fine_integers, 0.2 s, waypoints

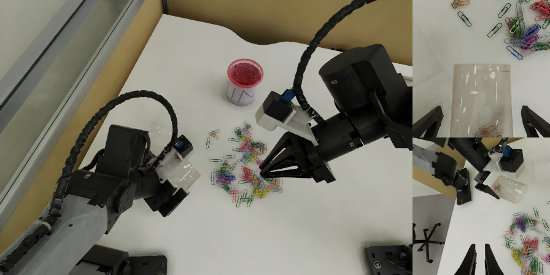R 156 25 193, -21 76 -61, 88 -13 -46, 13. L 191 203 38, 31 -42 -85, -77 -63 3, 92. Camera 25 143 592, 44 -4 -90, -4 -100 2
15623,2521,19327,-18484,-12856,-3677,1270,19146,20314,3803,25346,-11869,6878,9229

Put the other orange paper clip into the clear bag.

15522,2307,19858,-18292,-12896,-3807,1234,19791,20733,8345,25706,-11965,7138,9320
